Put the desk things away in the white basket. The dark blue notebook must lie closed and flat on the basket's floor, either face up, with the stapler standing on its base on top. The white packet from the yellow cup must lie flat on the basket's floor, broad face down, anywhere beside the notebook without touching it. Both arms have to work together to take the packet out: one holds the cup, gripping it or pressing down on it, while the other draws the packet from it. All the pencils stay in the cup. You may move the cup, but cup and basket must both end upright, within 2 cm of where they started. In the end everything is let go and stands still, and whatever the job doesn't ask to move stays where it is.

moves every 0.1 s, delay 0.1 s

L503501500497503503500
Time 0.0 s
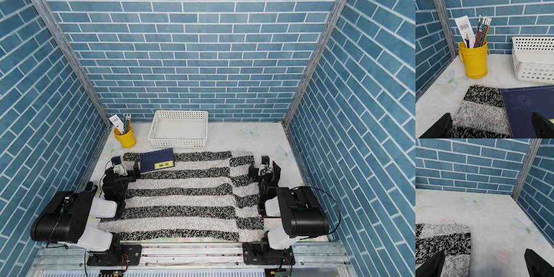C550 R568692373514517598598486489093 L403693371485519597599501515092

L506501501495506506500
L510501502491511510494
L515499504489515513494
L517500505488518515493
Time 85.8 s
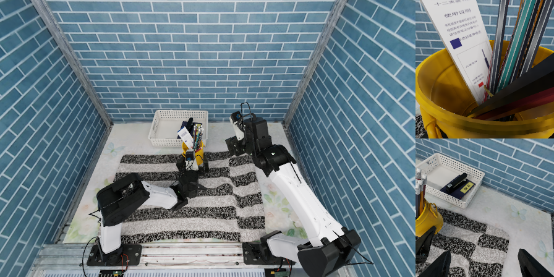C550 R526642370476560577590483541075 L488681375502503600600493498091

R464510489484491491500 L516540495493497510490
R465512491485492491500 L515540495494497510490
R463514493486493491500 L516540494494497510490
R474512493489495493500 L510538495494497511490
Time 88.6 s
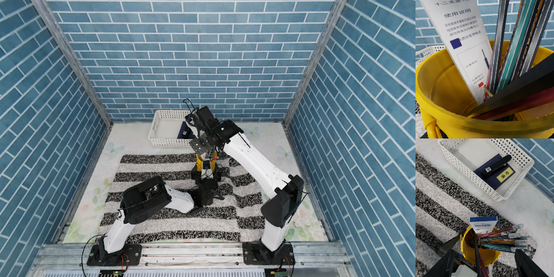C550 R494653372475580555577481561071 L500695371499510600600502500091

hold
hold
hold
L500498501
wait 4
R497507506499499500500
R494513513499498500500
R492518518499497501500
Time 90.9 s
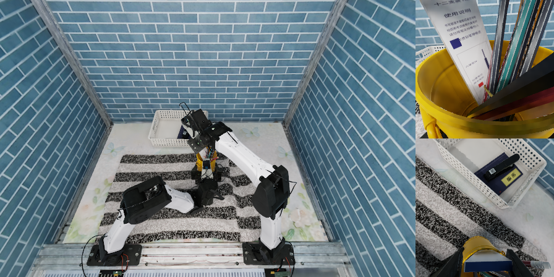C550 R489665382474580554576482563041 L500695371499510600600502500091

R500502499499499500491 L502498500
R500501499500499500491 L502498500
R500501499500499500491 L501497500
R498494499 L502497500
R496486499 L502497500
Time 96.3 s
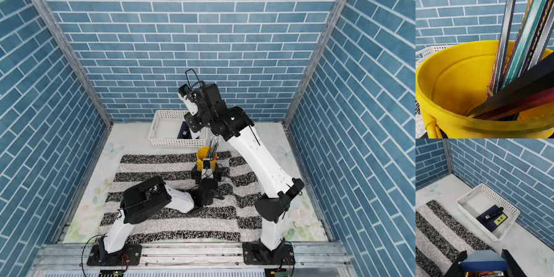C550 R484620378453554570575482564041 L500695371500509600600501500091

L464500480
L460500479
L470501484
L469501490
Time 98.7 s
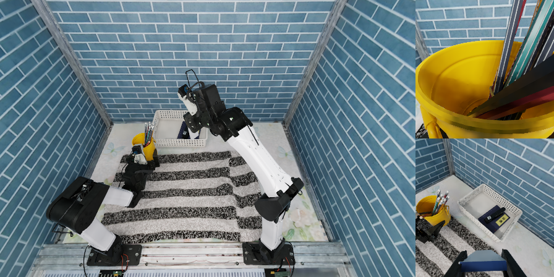C550 R483623379452554569576486564041 L423683384494508599600500506091

R501491499497502512490 L478503525498508501490
R501492499496502515490 L479506526497508501490
R501491499495502517490 L480511527496508501490
R501488499495502519490 L480515528495508500490
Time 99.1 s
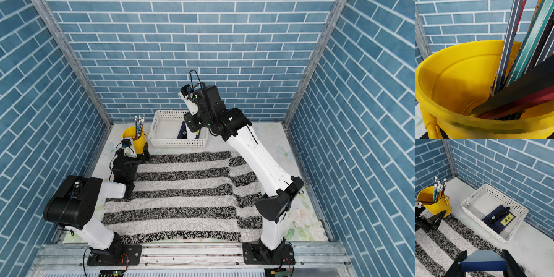C550 R483624381449553567578497562041 L412680392494506600600500506091

R499485498495502521490 L480516529495508500490
R498485498495502521490 L480516530495508500490
R498486498494501521490 L480516531496507500490
R498485498494501521490 L480517532496507500490
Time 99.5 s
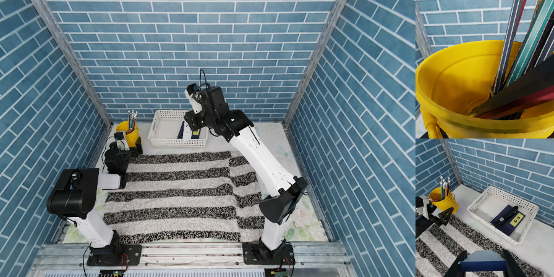C550 R482624382442549565579514560041 L402680401496506600600500504091

R498486498494501521490 L481518531496507500490
R498486498493500521490 L480519531495507499490
R498485498492500522490 L479520532495506499490
R498485498493500520490 L481521529495506499490
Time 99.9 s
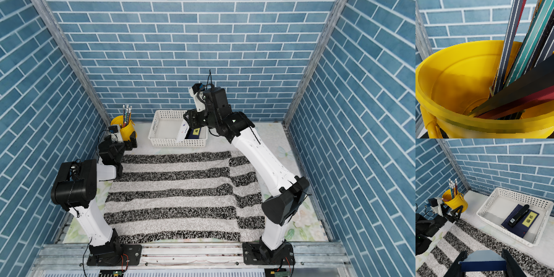C550 R482625384435544562576532556041 L392680412497506600600500503091

R498486497492499521490 L481527529495506499490
R497487497492498522490 L480532528495506499490
R498486496493498520490 L485532524495505499490
R497487498492498521490 L490541517495505499490
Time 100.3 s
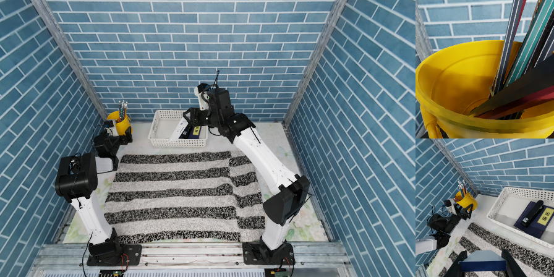C550 R481626386429539559570550551041 L384683421498507600600500502091

R496487498491497523490 L496549511496505499490
R496490499489497524490 L500553507497505499490
R497492500487496525490 L502553504498504499490
R495493500487495526490 L502540502500503500490
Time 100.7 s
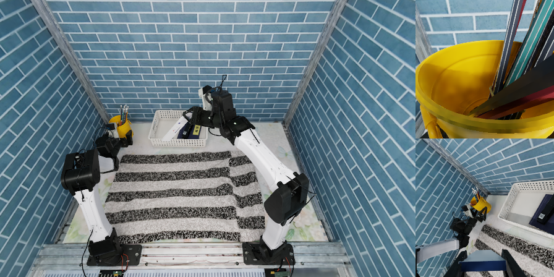C550 R480628388422531554558569544041 L382698423500513599600499500091

R494496500486494526490 L502528502503503501490
R493502501485493525490 L502520502504503501490
R493505502485492524490 L502518502504503501490
R492514505484491523490 L503514501503503500490
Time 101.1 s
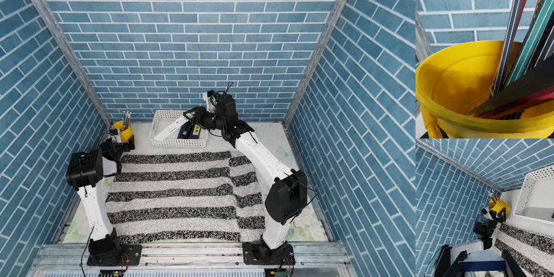C550 R479631389414520547538586533041 L382704424500512599600499500091

R490524508482490521490 L503511501502503500490
R490533509481489519490 L503508500502503500490
R491533508482489517490 L503509500501503500490
R494522504487491514490 L503510500501503500490
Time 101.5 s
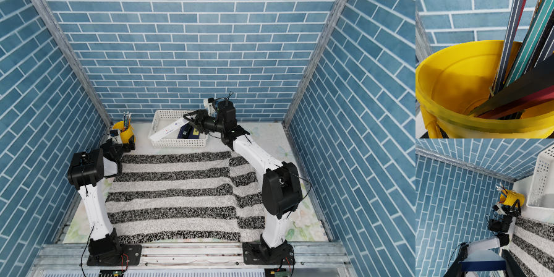C550 R476642393408512537519597517041 L382704424500510599600499500091

R495515502490492512490 L503511500500503500490
R496511501492493510490 L502511500
R496513501492493509490 L501507499
R497517502492494507490
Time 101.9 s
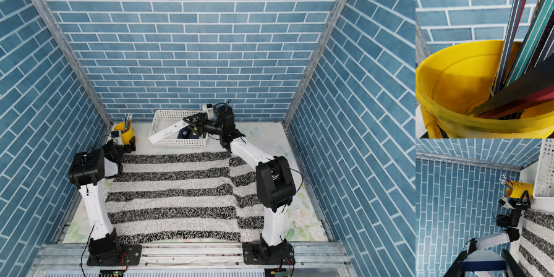C550 R475645394405505530508599509041 L383708423502511599600499498091

R498518502492495505490
R499514501494497503490
R500512500495497503490
R500513500495497502490
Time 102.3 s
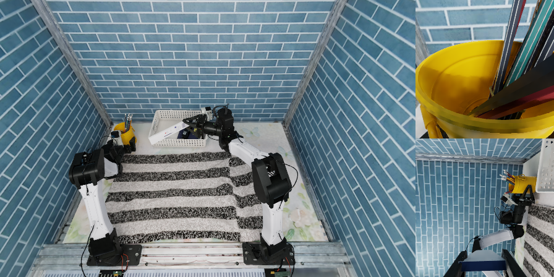C550 R474648395404502527503600504041 L383707424503510599600499497091

R500516502495497502490
R500519503494497502490
R500517502495498501490
R501512501496498501490
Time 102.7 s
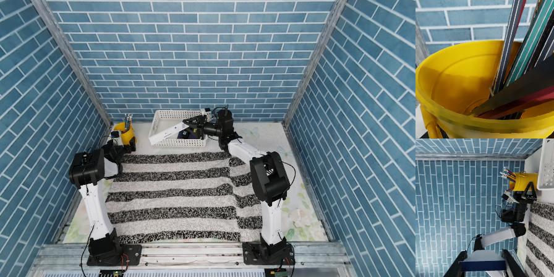C550 R473651396403501524501600501041 L383707424503510599600499497091

R501509499497499500490
R501508500
R501509500
R501509500
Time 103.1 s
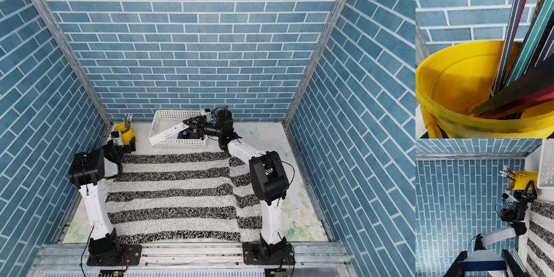C550 R473651395403500524500600500041 L383707424503510599600499497091

R501509500
R501508500
R501505501
R500502501
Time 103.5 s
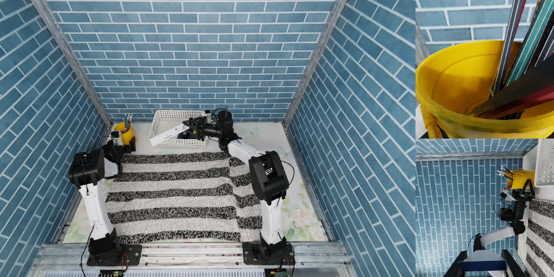C550 R474653395403501524501600498041 L383707424503510599600499497091

hold
hold
hold
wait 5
L500501500500500500514
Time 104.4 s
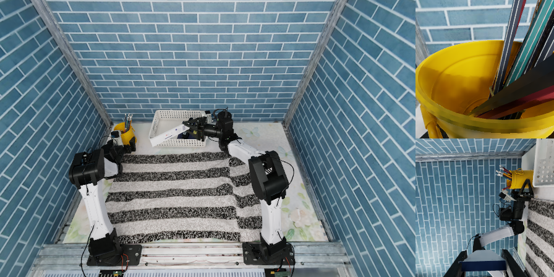C550 R474653395403501524501600498041 L383707424503510599600499497091

hold
hold
hold
L501503499
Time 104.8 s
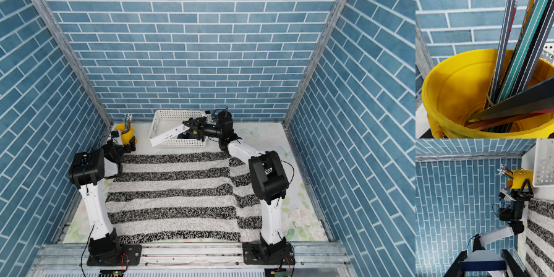C550 R474653395403501524501600498041 L383706424503509600600500497092

L501504499
L501500498
L501496497
L501491493
L500487489
L500482482
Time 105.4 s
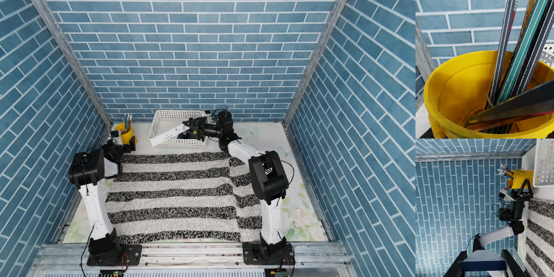C550 R474653396403501524501600498041 L383705423502509600600500498092

L500479478
L500477471
L501475467497501499500
L502468461497501499500
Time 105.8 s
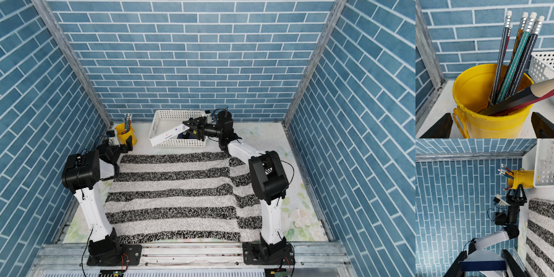C550 R474653396403501524501600498041 L382696415501508600600500499092

L502463458497502499500
L503466461497502502500
L503475465497503504500
L508480462495503509500
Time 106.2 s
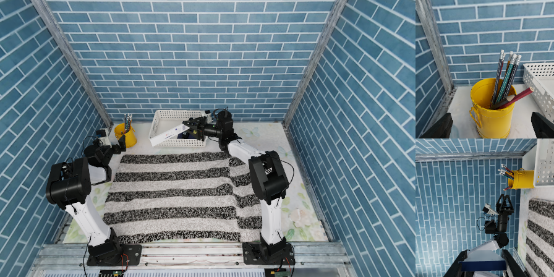C550 R474653396403501524501600498041 L381679404500504600600503499092

L511482455494504513500
L520483455494504517500
L526486460496504520500
L524501472494503516500
